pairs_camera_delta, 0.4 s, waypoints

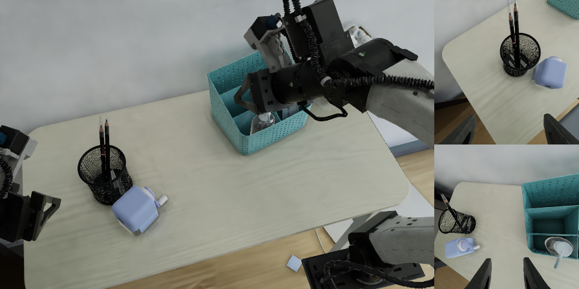R 53 -85 676, -59 7 80, 77 -25 59, 35. L -288 81 604, 23 -7 97, 94 29 -20, 74. Camera 739, 1 -53 -85

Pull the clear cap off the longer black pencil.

R: position x=-158 y=+35 z=+30 rotation rx=+5.0 ry=-27.6 rz=+2.9 grip=+1 | L: position x=+97 y=+45 z=+56 rotation rx=+10.8 ry=+13.7 rz=+13.5 grip=-1
